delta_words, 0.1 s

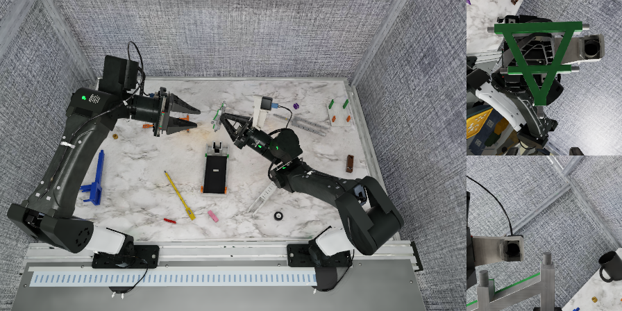R -14 610 457, -83 -26 49, 24 63 74, 8. L -86 543 404, 93 36 6, 27 -80 54, 32. Camera 923, 2 87 48, 100 -2 0

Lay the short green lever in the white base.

R tipaway 0 close 8 L right 14 down 12 away 9 tipnear 1 ccw 1 tipleft 1 close 1
